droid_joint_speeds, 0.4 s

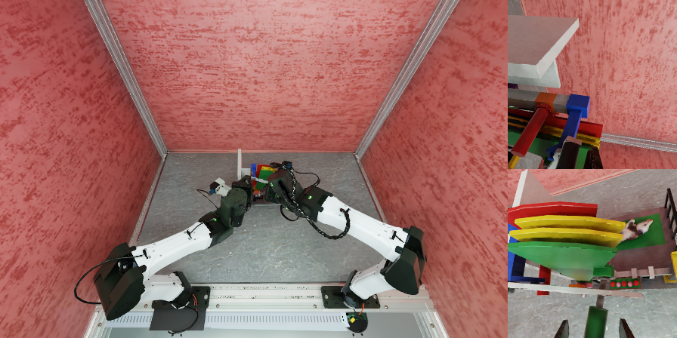R joints 50 87 78 -35 22 47, 319 -21 245, 71 27 -65, 4 -94 -34, 38. L joints -48 73 47 17 -35 -96, 337 71 288, 97 -22 -13, 13 -3 99, 0. Camera -126 56 892, 64 -1 -77, 0 -100 1

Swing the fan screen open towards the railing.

[0.00, 0.03, 0.00, 0.01, 0.01, 0.01, 0.66, 0.00, 0.00, 0.00, 0.00, 0.00, 0.00, 1.00]
